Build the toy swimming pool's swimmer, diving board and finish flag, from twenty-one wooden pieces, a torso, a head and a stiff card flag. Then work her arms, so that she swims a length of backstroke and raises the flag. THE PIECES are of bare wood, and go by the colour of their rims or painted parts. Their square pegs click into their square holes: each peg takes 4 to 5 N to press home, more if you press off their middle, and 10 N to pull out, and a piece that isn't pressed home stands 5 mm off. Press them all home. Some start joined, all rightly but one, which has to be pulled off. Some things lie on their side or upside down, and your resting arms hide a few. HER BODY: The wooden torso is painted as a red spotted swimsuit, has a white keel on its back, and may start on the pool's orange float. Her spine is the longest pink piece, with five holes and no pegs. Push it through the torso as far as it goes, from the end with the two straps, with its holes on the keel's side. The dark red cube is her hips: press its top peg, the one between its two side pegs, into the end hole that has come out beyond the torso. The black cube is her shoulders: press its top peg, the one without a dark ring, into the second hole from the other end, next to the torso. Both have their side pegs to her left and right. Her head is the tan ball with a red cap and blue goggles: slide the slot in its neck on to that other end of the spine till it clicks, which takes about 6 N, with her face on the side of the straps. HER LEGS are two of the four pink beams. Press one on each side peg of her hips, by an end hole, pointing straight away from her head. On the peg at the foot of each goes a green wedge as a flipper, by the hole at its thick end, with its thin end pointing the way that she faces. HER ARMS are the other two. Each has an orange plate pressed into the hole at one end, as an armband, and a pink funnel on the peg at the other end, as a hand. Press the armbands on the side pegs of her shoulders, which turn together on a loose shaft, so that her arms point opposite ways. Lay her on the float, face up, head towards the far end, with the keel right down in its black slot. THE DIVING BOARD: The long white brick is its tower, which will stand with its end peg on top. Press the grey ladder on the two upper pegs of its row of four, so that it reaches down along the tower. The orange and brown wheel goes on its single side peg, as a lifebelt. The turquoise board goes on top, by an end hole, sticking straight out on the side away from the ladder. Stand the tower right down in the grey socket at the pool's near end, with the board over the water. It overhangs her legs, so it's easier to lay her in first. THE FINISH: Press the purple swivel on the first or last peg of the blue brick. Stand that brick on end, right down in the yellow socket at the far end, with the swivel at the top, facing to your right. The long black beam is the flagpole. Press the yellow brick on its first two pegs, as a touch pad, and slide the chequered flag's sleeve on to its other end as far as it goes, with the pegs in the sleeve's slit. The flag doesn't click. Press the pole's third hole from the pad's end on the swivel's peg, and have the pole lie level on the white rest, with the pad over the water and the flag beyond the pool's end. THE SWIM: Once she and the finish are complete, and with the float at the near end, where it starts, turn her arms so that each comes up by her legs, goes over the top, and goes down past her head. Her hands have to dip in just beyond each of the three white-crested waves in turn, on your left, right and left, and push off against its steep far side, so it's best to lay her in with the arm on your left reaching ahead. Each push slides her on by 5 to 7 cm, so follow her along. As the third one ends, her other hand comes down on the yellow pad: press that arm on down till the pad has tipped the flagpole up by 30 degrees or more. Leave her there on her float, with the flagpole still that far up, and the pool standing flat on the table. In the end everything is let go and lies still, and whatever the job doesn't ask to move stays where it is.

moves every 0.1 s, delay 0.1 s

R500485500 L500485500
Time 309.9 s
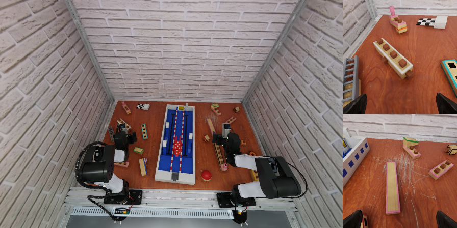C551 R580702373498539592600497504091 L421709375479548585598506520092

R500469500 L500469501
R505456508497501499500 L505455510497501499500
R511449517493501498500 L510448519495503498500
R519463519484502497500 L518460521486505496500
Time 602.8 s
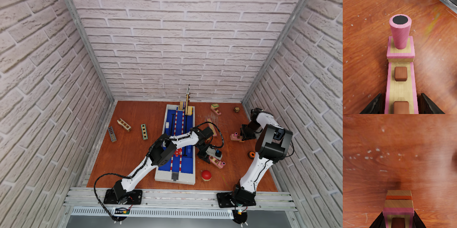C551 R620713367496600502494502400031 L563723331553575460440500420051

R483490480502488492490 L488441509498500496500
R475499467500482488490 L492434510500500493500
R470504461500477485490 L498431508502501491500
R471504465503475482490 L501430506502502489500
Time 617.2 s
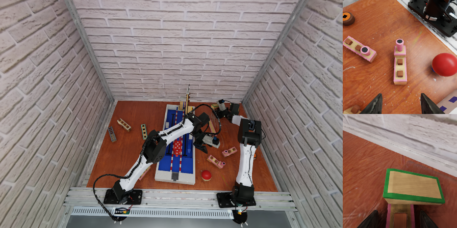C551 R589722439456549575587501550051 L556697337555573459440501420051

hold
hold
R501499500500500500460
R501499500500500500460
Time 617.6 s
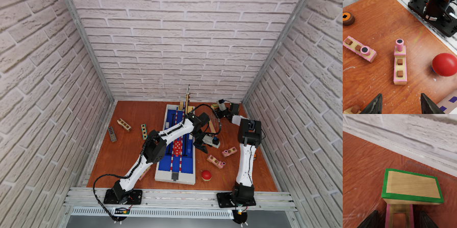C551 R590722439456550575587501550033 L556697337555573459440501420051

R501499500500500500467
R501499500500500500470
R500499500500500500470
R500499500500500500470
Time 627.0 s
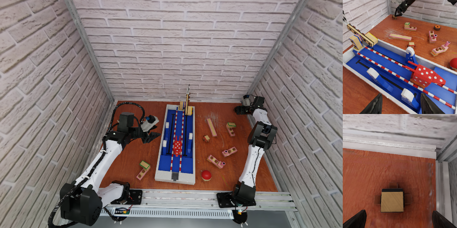C551 R637715435489570571599502513081 L482664351579548539544499410051

R497501499 L501499505
L502499505
L502499505
L502500504
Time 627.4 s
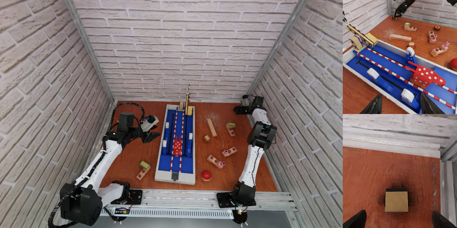C551 R636715435488570570599502514081 L482664351579547539544500410051

L501500504
L501500504
L501501504
L501501504
L501501504
L501501504
R498505503 L501501504
R496509505500499500500 L501501503
R496513507 L501500502
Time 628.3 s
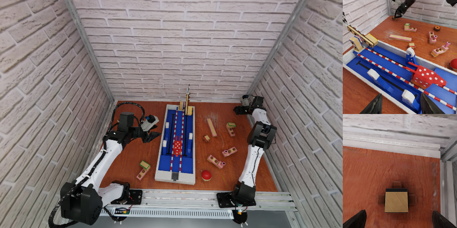C551 R636716436488570570599502514081 L482664352579547539544500410051

R495513508
R494511508
R495505506
R496503505
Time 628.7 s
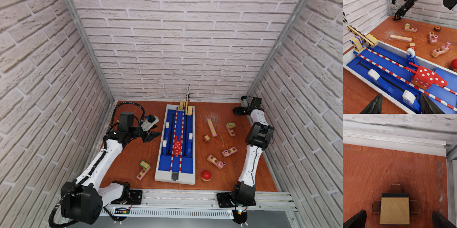C551 R636721438488571570599502515081 L482664352579547539544500410051

R497503505
R497504506
R497507506
R496506504
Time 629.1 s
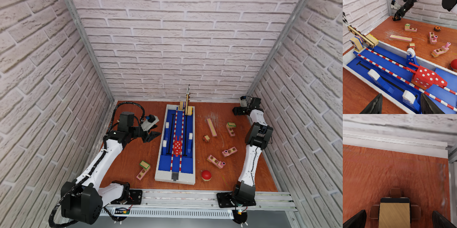C551 R636722439488570570599501515081 L482664352579547539544500410051

R496504502
R496501501
R497500501
R497500501
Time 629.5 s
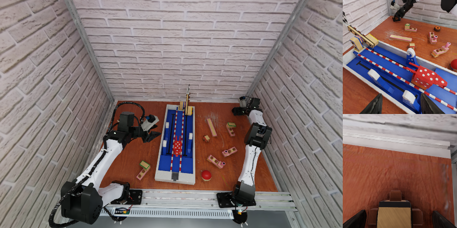C551 R635723439488570570599501516081 L482664352579547539544500410051

R497500501
R497500501
R498500501
hold
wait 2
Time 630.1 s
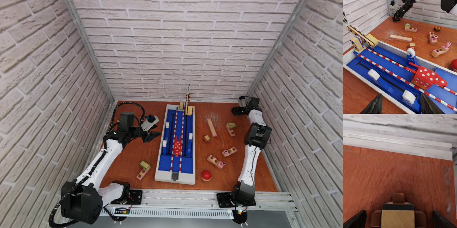C551 R635722440488570570599501516081 L482664352579547539544500410051

hold
R500501499500501500460
R500500499500501500460
R500500499500500500460
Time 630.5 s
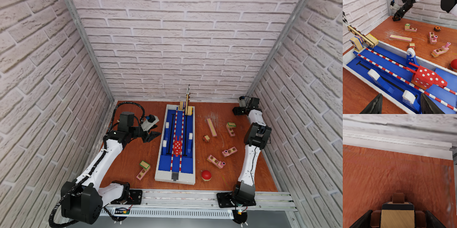C551 R635723440488570570599501516057 L482664352579547539544500410051

R500500499500500500460
R500500499500500500460
R499500499500500500460
hold
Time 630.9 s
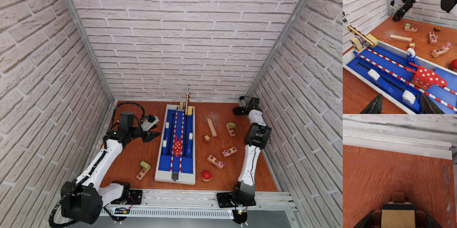C551 R635723440488570570599501515057 L482664352579547539544500410051

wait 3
R500487499
R500474499
R499471498
R500468499
R500472499
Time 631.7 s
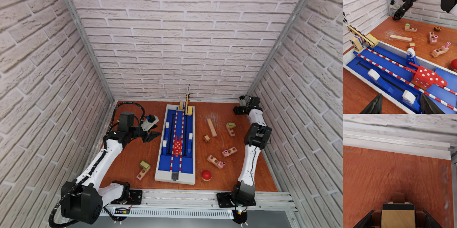C551 R635721439488572569599502515057 L482664352579547539544500410051

R500471499
R501468500504500499490
R502464500505500499490
R501459493505501499490
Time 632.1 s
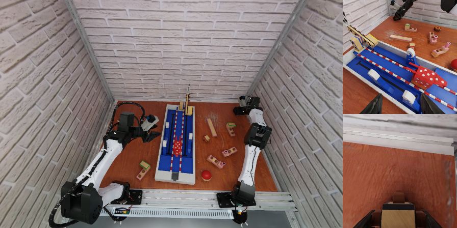C551 R634722437487574566599504515057 L482664352579547539544500410051

R502454487506501498490
R503447475507502498490
R506443468509503497490
R507444458510504496490
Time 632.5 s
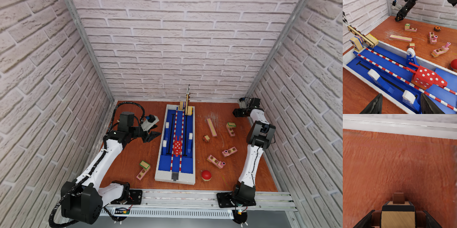C551 R630719427485577563599507515057 L482664352579547539544500410051

R510446453511505496490
R512453445512507495490
R512460441511507495490
R510468438511507495490
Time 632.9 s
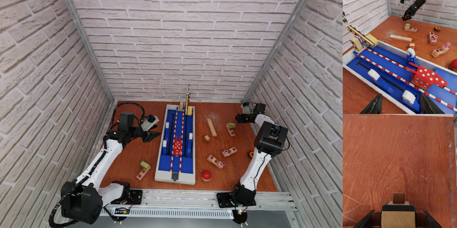C551 R629713405489576564599506509057 L482664352579547539544500410051

R510473439511506495490
R510481440510506495490
R509487441510505495490
R507492450510503495490
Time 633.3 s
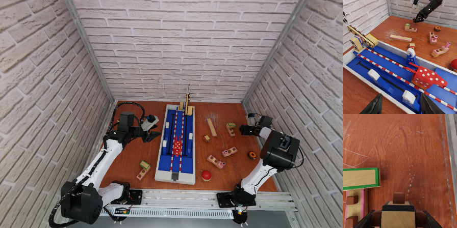C551 R629714381495576565600506500057 L482664352579547539544500410051

R505496459510501495490
R505496475510500495490
R504497486510499495490
R505496497509498495490
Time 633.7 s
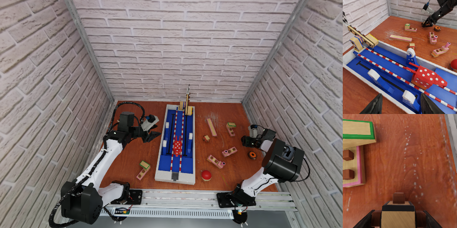C551 R628720366499576565600505496057 L482664352579547539544500410051

R505496502509497496490
R506495506509497496490
R505499506507497497490
R503502505505497498490
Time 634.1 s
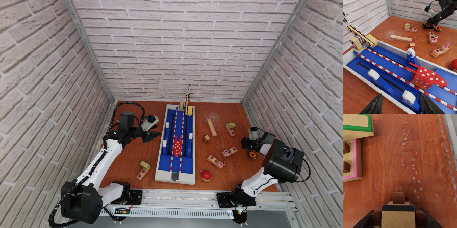C551 R629722366501573569600502496057 L482664352579547539544500410051

R502502504504498499490
R501500503504498499490
R501501502504498499490
R501501501503498500490
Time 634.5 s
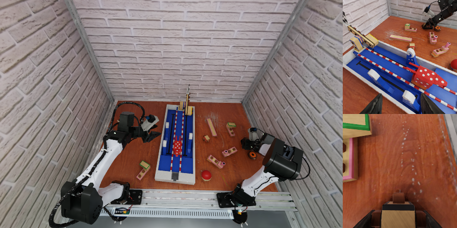C551 R630723367501572570600501497057 L482664352579547539544500410051

R500500501502498500490
hold
hold
hold
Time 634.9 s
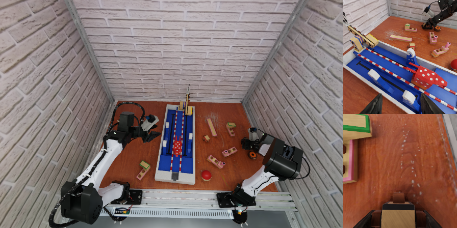C551 R630723367501571571600501497057 L482664352579547539544500410051

R500501499494499500490
R500502499486500500490
R500502498480501501490
R501503496476501500490
R499504492474501500490
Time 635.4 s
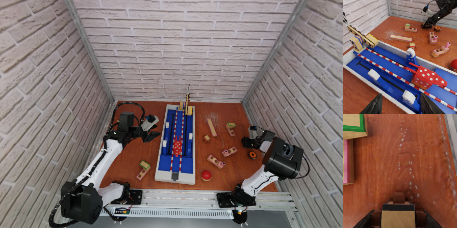C551 R631722369501579562600501496057 L482664352579547539544500410051

R498506488472501500490
R497507486471501501490
R497506485471501501490
R497505484471501501490
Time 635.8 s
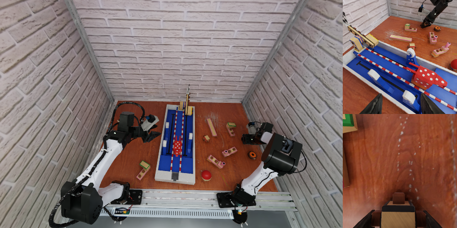C551 R631722369501591542600501496057 L482664352579547539544500410051

R496504483471501501490
R496503482471501500490
R496501482471501500490
R496501481470502501490
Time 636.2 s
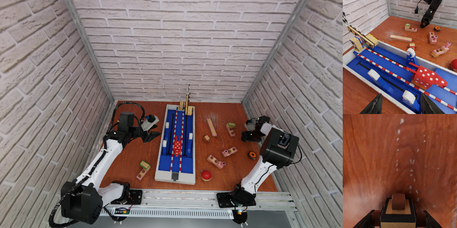C551 R631723369500598520600501497057 L482664352579547539544500410051

R495501480470502501490
R495501480477502501490
R495501480484502500490
R495501481489502500490
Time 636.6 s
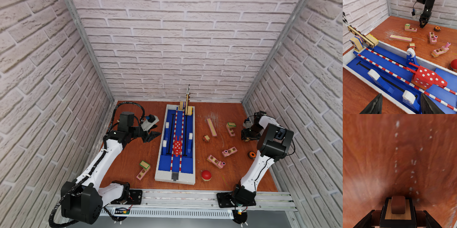C551 R631723369500600504600501496057 L482664352579547539544500410051

R496501484491501500490
R496501485491501501490
R496501485492501501490
R496501486492501501490
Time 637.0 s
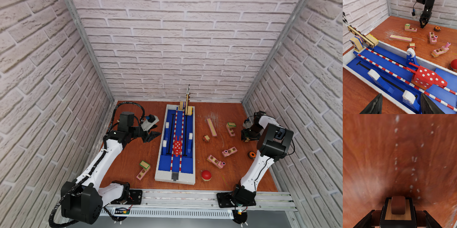C551 R631723368499600502600501495057 L482664352579547539544500410051

R496501487492501501490
R496501487492501501490
R496501487493500500490
R496501487493500500490
